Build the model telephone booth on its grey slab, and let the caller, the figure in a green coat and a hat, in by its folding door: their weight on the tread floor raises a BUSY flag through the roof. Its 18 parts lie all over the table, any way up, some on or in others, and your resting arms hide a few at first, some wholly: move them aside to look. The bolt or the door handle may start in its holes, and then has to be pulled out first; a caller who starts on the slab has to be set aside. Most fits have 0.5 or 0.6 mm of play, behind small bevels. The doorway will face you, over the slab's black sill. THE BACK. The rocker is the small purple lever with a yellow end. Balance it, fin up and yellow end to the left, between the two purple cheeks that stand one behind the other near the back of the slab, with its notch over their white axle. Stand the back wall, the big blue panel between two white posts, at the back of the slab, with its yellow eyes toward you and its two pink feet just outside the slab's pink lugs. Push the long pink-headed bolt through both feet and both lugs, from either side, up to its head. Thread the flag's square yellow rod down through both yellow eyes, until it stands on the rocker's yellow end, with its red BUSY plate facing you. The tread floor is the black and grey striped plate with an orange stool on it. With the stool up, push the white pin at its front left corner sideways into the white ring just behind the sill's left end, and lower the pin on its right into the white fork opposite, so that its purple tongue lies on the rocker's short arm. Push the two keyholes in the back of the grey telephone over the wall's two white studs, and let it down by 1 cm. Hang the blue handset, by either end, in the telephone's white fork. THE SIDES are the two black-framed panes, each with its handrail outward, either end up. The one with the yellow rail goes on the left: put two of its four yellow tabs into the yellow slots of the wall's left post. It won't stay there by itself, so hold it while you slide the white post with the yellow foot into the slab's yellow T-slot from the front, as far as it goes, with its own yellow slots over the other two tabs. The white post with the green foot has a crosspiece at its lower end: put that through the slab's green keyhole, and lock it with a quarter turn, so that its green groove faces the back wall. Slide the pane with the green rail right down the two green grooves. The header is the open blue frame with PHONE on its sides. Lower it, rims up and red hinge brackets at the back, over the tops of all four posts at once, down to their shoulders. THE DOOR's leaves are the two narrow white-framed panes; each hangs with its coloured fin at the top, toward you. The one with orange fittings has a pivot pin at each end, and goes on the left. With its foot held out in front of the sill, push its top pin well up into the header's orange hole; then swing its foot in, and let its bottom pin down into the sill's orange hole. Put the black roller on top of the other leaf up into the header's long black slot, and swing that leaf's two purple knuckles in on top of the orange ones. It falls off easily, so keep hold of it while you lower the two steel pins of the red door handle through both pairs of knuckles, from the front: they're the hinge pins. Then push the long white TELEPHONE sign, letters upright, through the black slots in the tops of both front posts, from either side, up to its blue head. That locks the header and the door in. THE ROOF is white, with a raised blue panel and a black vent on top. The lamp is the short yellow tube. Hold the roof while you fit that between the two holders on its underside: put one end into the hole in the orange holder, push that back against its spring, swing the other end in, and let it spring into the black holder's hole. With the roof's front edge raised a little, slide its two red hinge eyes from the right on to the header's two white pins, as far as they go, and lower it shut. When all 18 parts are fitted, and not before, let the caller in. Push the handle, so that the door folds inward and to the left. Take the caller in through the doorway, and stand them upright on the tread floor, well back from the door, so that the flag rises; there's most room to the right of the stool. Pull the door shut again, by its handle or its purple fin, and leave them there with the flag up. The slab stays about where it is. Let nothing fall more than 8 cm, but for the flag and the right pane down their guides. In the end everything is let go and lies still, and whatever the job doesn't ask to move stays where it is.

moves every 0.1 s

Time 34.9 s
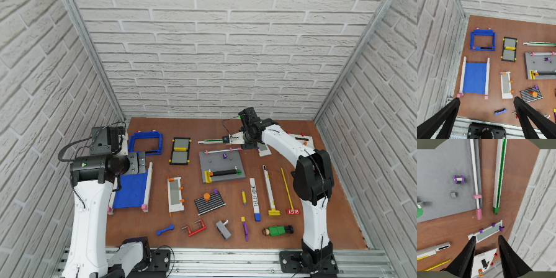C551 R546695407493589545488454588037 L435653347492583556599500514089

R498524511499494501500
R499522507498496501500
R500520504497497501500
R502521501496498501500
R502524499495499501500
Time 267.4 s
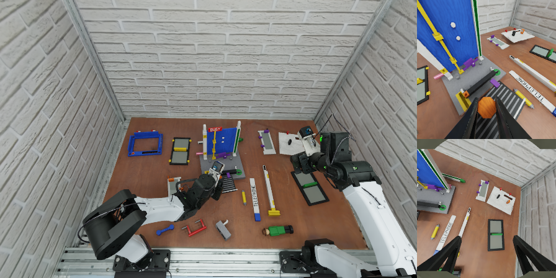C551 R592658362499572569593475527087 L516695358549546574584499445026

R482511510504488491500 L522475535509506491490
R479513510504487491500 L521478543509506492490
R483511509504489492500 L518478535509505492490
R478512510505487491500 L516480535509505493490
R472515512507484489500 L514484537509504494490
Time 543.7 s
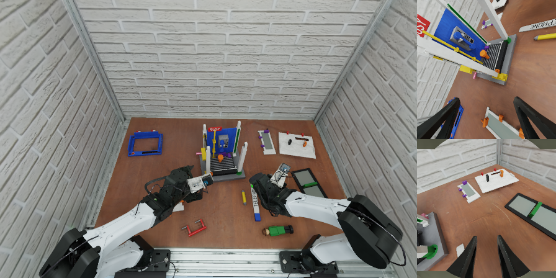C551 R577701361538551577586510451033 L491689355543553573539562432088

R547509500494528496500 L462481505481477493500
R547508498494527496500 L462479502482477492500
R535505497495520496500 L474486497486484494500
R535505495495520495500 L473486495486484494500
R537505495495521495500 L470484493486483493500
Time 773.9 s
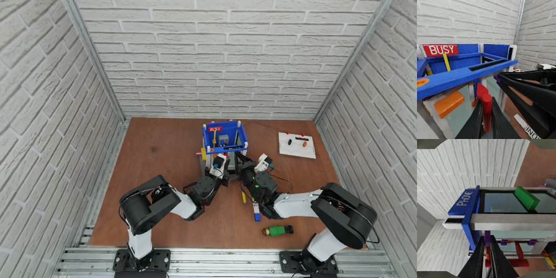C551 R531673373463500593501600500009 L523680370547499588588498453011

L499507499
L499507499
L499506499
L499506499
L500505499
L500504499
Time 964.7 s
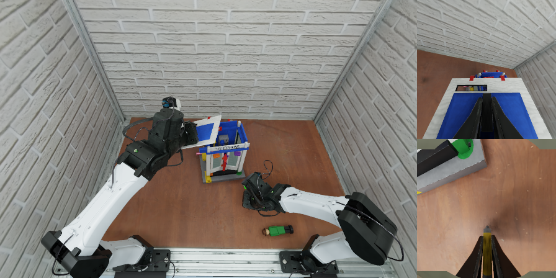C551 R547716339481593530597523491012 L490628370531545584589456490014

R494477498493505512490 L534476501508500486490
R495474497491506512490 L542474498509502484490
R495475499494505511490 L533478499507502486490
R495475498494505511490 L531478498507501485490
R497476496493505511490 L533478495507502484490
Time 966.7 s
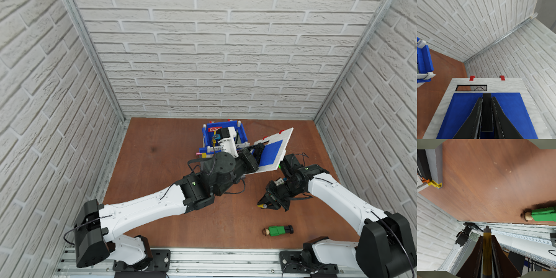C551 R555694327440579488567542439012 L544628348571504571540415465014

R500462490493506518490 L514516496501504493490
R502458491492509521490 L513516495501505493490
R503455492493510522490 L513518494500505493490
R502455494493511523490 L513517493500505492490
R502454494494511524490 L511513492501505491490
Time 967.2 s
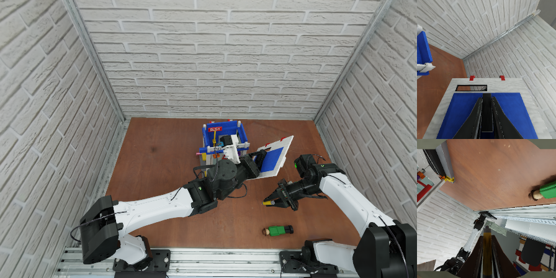C551 R558683326422562490546544423012 L547637348573502568535413465014

R502454497496512524490 L510512491501505491490
R503453499497513524490 L510511491501505490490
R504453501499514523490 L509519491499505493490
R505454503501514522490 L508528491498505497490
R505458504502514519490 L506521492498504498490
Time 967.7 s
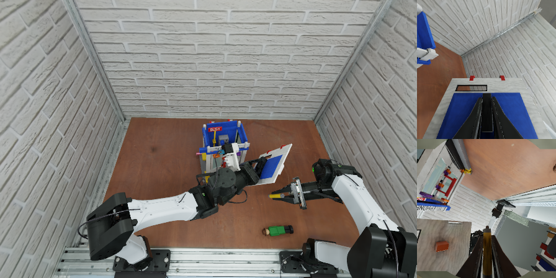C551 R562671328408540504516545412012 L549647347575501566531411466014

R505461505503513517490 L505510493499503498490
R505466504504511514490 L504499494501503497490
R506470504505510512490 L503495494501502496490
R505474503505508510490 L503497494501502497490
R505476503506508508490 L503499494501502498490
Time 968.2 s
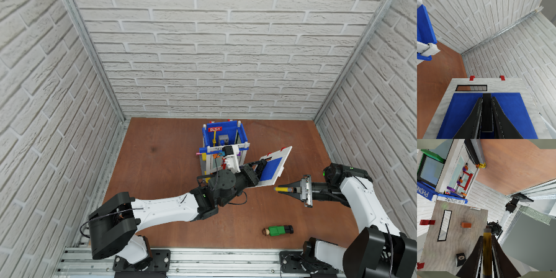C551 R565664331405527519495545411012 L550647346576500565529411466014

R504479503505507507490 L502500495
R505481504505507506490 L501502497
R503484505504506505490
R502486507503506504490
R498486510502505503490
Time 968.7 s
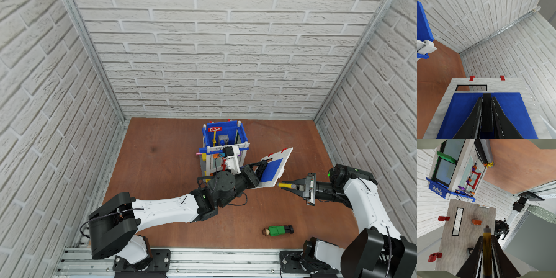C551 R568661334406522527486545412012 L550647345577498564527411465014

R496487511502504502490
R496489509502503502490
R493490504502500502490
R492491500503499502490
R489490495504497501490
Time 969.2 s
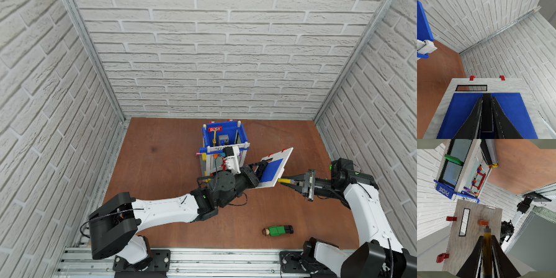C551 R567660336407522530483545412012 L550647345577499564528411465014

R489490493505497501490
R489489493506497501490
R491491494505497501490
R493492496505498501490
R495493497504498501490
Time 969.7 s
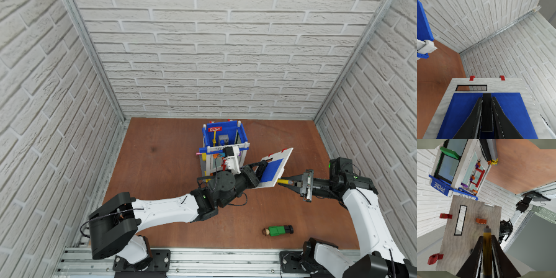C551 R565659335407522529484546413012 L550647345577499564528411465014

R496493497504499501490
R496493496504498501490
R496493496505498501490
R496494496504498501490
R498495497503499501490
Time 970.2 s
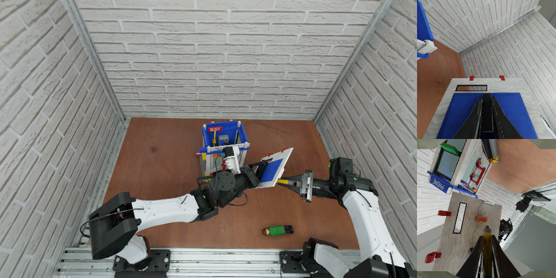C551 R564657335406521528485549414012 L550647345577499564528411465014

R499498499
hold
hold
hold
hold
R499498504
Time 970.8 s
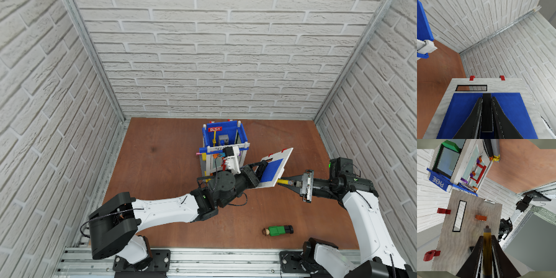C551 R564657334406520528485549414012 L550647345577499564528411465014

R498496509499502500490
R496495510
R496494509
R496494510
R496495512500503498490
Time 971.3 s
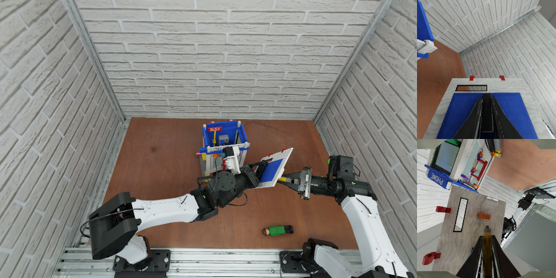C551 R561654336405518527484548414012 L550647345577499564528411465014

R495497512501503498490
R495497512501503497490
R496496512502504497490
R497498510502503497490
R496500506502502497490
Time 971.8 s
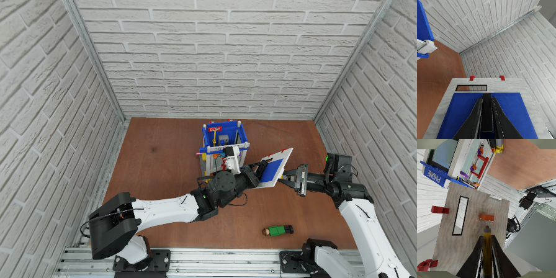C551 R558653337405518526485548413012 L550648345577499564528411465014

R495502504502501497490
R497502504502501497490
R500502505502502497490
R502501506502503497490
R502501506502503497490
R502501506502503497490
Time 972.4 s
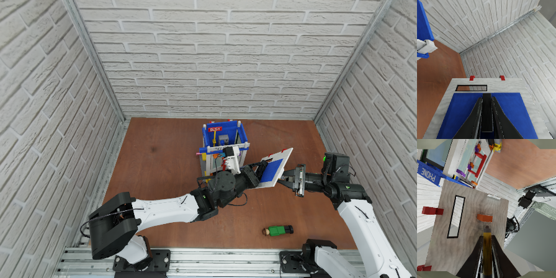C551 R557653337405518524486547413012 L550648345577499564528411465014

R502501506503503497490
R502501505502503497490
R501500504502502498490
R501500502
hold
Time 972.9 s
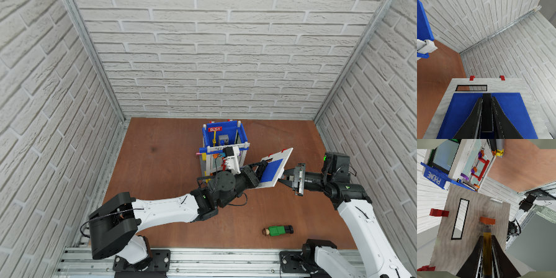C551 R557654338406520527485549414012 L550648345577499564528411465014

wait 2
R499500500
R499502500
R498503500
R499504500
R499505500
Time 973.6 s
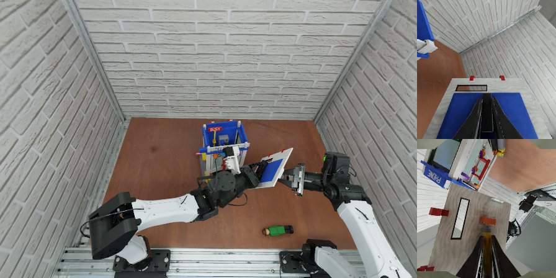C551 R557654338406520527486550415012 L550648345577499564528411465014

R499504501
R499505501
R499504500
R500505500
R500505500
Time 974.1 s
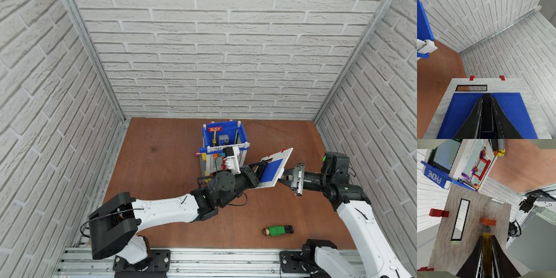C551 R557654339406520528485550415012 L550648345577499564528411465014

R499505500
R499505500
R499505500
R500504500
R500504500
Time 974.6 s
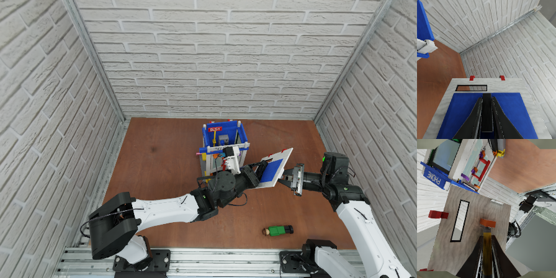C551 R557655339406520528485550415012 L550648345577499564528411465014

R500504501
R499505501
R499505501
R499505502 L500497500
R499505502 L500496500
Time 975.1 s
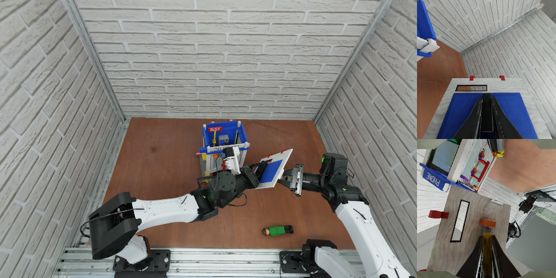C551 R556656339406519527486550415012 L550649345577500564529411465014

R499505502 L500496500
R499505502 L501495500
R500504502 L501495500
R500504501 L501495499
R500504501 L501495499
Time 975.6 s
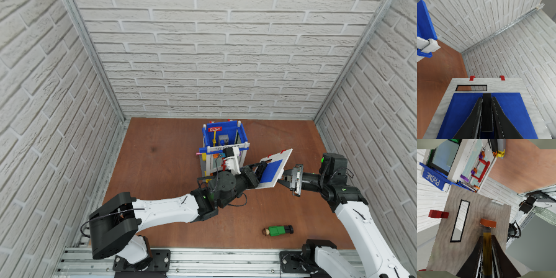C551 R556656339406519527486551415012 L550649346577501564530411465014

R500504501 L501495499
R500504501 L501495499
R500504501 L501495499
R500503501 L500495499
R500502500 L500494499
L500494499
L500495499
L500495499
L500495500
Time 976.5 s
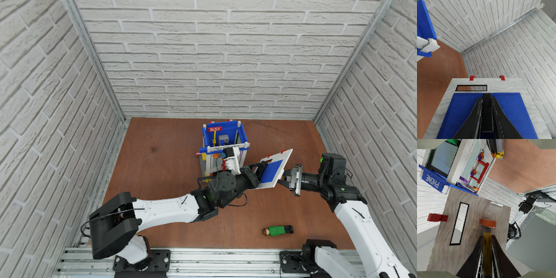C551 R556657339406520527486550414012 L550649345577500564529411465014

L500495500
L500496500
L500496500
L500496500
L500497500
L500497500
L500497500
L500497500
L500497500
L500497500
L500498500
L500498500
L500498500
R501499497 L500498500
R502498494498499500490 L500498500
R503495493 L500498500
R503492494
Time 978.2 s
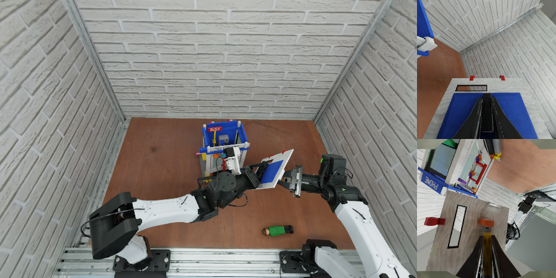C551 R556657338406521527486548413012 L551648345578500563528411465014

R503487495 L499498502
R504486496502499502490 L498498502
R504487499504499502490 L498500502
R503490501505500501490 L498501502
R501492502504500501490 L498501502
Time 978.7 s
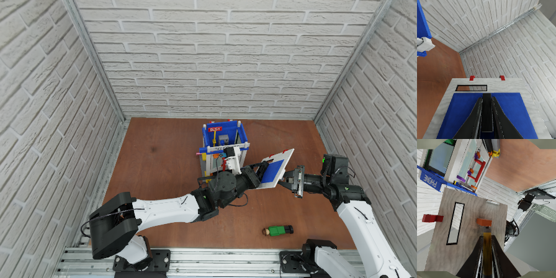C551 R557656337406521526486547413012 L551648345578499563528411465014

R501494503504500500490 L498501501
R501494503504500500490 L499501501
R501495503503500500490
R501495503503500501490
R502495504503500501490
R502495504503500501490
R502495503
R501495502
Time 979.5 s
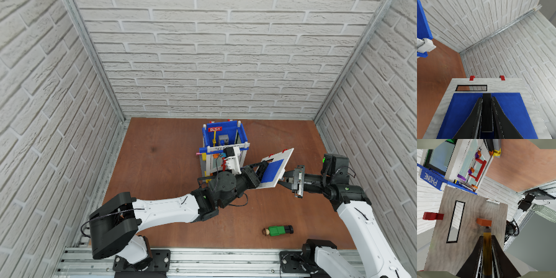C551 R557655337406520526486548413012 L551648345577499564528411465014

R501495502
R501496502
R501496502
R500496501 L500502499
R500497501 L500503499
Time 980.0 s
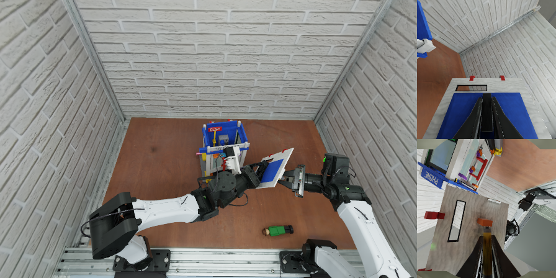C551 R557655337405519526486548414012 L551647345577498564527411465014

R500497501 L500502499
L500502499
L500503500
L500503500
L500503500
L500503499
L500503499
L500503500
L499503500
L500503500
L500503500
L500503500
L500503500
R501500500500501498490 L500503500
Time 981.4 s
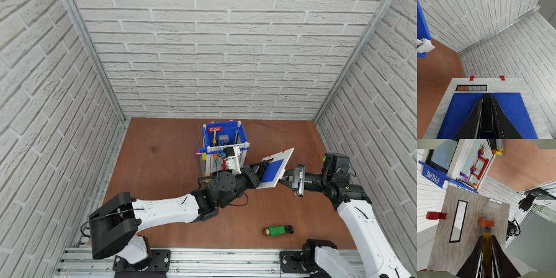C551 R557654338405519526486549414012 L551647345577498563527411464014

R501499500501502497490 L500503500
L500503500
L499503500
L499503501
L499503501
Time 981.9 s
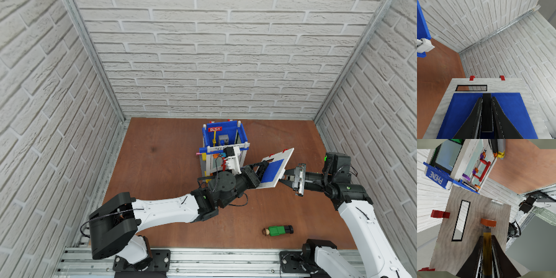C551 R558654338406521528486551415012 L551647345577498563527411464014

L500503500
L500503500
L500502500
L500502501
L500502500
hold
hold
L500502501
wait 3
R500501500500499501490
R499501499499499502490
R499502499
R499502499
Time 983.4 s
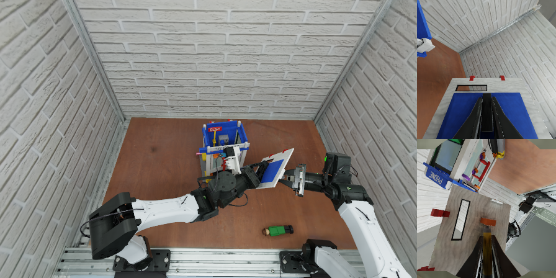C551 R558654338407521529486551415012 L551647345577499563527411465014

R499503499
R498503499
R498504499
R499505499
R499506499498499502490
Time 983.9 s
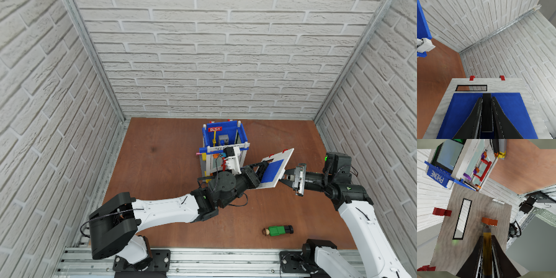C551 R558654338407521529485552416012 L551647345577499563528411465014

R499506498497499502490
R498507498497499502490
R498507499497499502490
R498508499497499502490
R497506499498499502490
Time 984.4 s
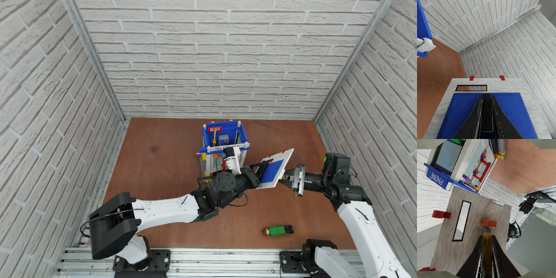C551 R558655339406520529485551415012 L551648345577499563528411465014

R497506499
R497506499
R497506499
R497507500
R498507499
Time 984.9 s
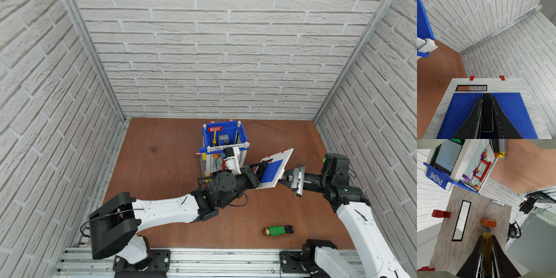C551 R557655339406519529485552416012 L550648345577499564528411465014

R498506499
R498506499497499500490 L501498499
R498506499 L501498499
R498506499 L500498499
R499506499 L500498499
R499505500 L500498499
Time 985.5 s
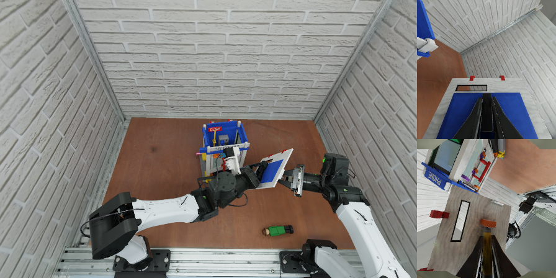C551 R557656338406519528485551415012 L550648345577500564529411465014

R499504500 L501498499
R499503499 L500498499
R500502499 L500497499
L500498500
L500498500
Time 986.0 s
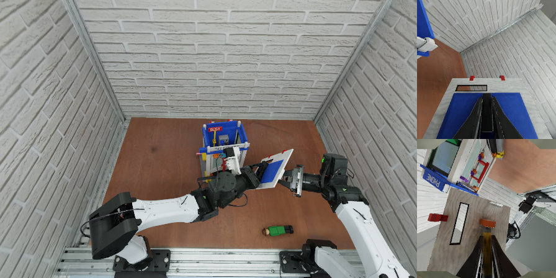C551 R557657339406520528485550415012 L550648345577500563529411465014

L500498500
L500498500
L500498500
L500498500
L500498500
L500498500
L500498500
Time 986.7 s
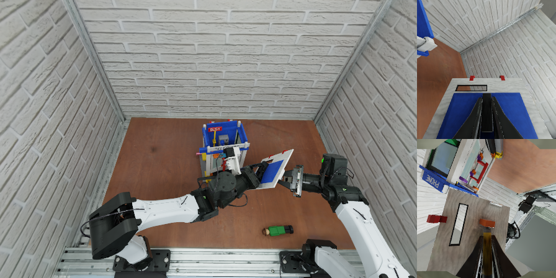C551 R557657338406520527485549414012 L551648345577500563528411465014

L500498501
L499498501
L500498501
L500498500
L500498500
L500498500
L500498500
R500500501500500499490 L500498500
R500501501499501499490 L499498500
L500498500
R500500501499501498490
R499501501498501497490
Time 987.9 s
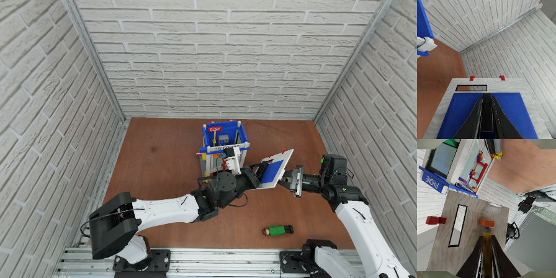C551 R557657338406521527486549414012 L551648345577500563528411465014

R499501501498501497490
R499501501498501497490 L499498501
R499501501499501497490
R499502501
R499502501499501498490
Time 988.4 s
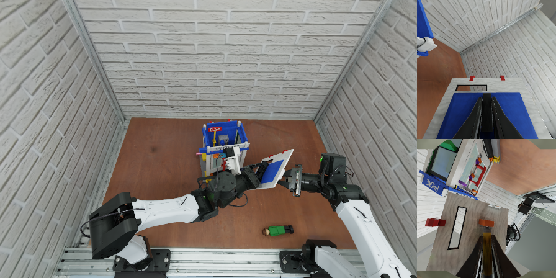C551 R556658339407524528486547413012 L551648345577500563528411465014

R500502501
R500501501499501498490
R499501501
R499502501498500498490
R499502501
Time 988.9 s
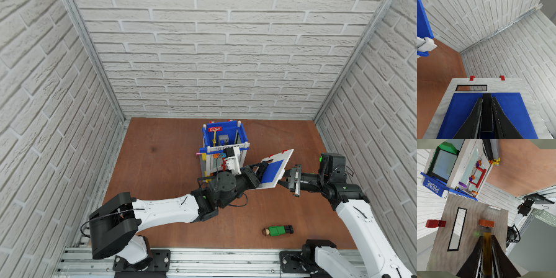C551 R556658339408526529487547413012 L551648345577500563528411465014

R499502501498500498490
hold
R499501500498500498490
R499500500498500497490
R499500500497501496490
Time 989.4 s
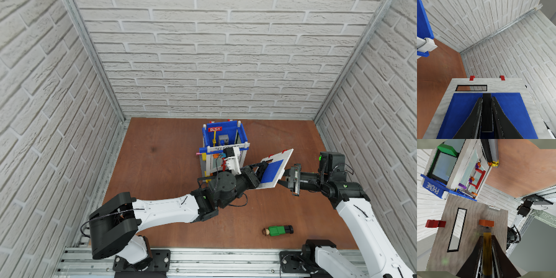C551 R556658339409530528488546412012 L550648345577500564528411465014

R499500499497501496490
R499501499497501496490
R499502500497501496490
R499503500497501496490
R499503500496501496490
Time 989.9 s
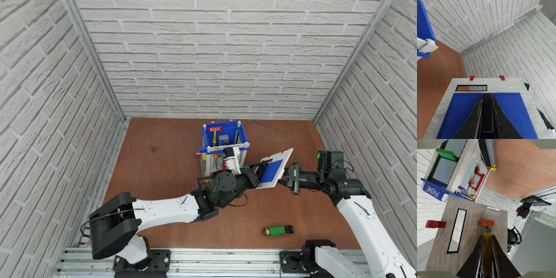C551 R556658339411535529489544411012 L550648345577500564529411465014

R499502500496501496490
R499502499496501496490
R499501499496500496490
R499502499496501496490
R499502499496501496490
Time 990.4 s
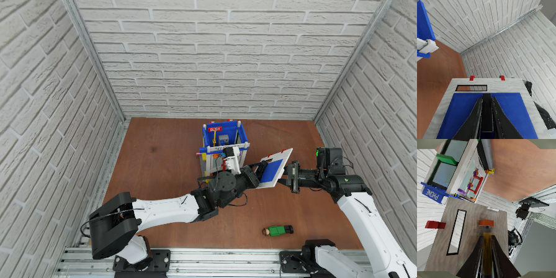C551 R555657340413541528490542410012 L550648345577500564529411465014

R500502499496501496490
R500502499496501496490
R500503499495501496490
R499502499496501496490
R499502499496501496490
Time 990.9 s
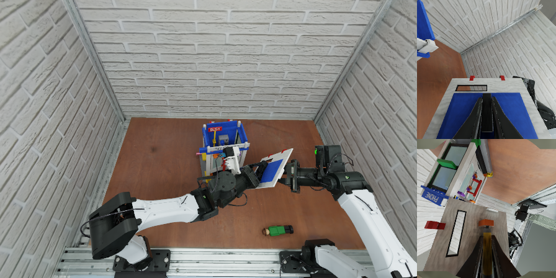C551 R555657340416546528491539409012 L550648345577500564529411465014

R499502499495501496490
R499502499495501497490
R499501498496501498490
R499501498497500500490
R499500498
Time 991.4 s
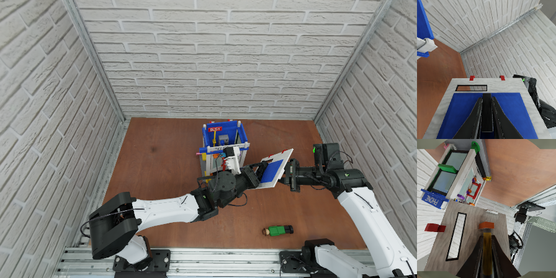C551 R555658340418550528492538408012 L550648345577500563528411465014

R499500498
R499499498
R499499499
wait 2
R499499498
R499499499
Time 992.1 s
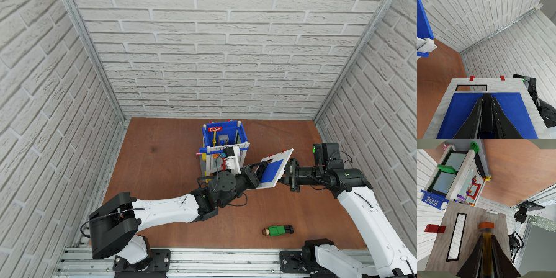C551 R555658340418550527492537407012 L550648345577500563528411465014

hold
R499499499
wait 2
R499499499
R499498499
R500497499
R500497499
R500497498
R500497498
R500497498
R500497498
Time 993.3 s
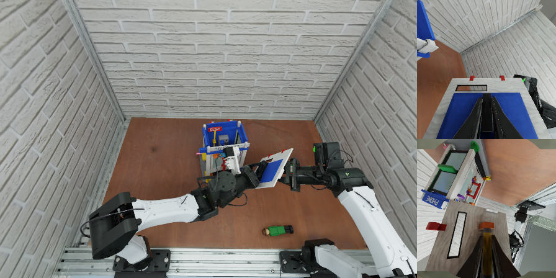C551 R555657340418550527492537407012 L550648345577500564529411465014

R500497498
R500497498
R500497498
R500497498
R500497498
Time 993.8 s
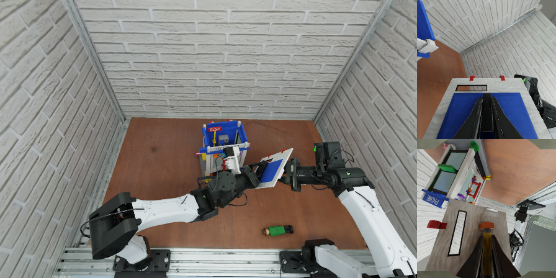C551 R555657340418550527491536407012 L550648345577499564528411465014

R500497498
R500498498
R500498498
R500497498
R500497498
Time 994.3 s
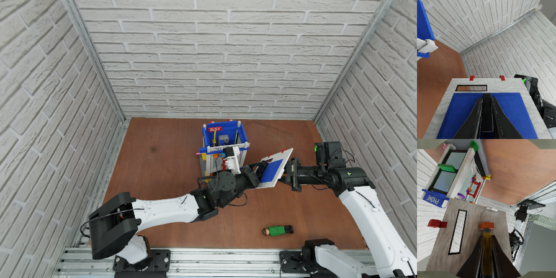C551 R556656340418550527491536407012 L550648345577499564528411465014

R500497498
R500498498
R500497498
R500497498
R500498498
